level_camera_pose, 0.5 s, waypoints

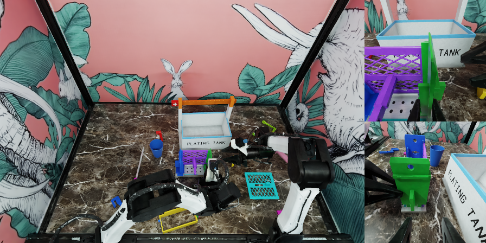R 200 790 472, -95 32 5, 4 -6 100, 39. L 126 806 417, -1 27 96, 100 0 1, 14. Camera 887, 1 76 64, 100 -1 0
R550698368405532505504494600039 L532702354499527596600500501014

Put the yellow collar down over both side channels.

R549704364404528499499500600039 L532702354499527596600500501000
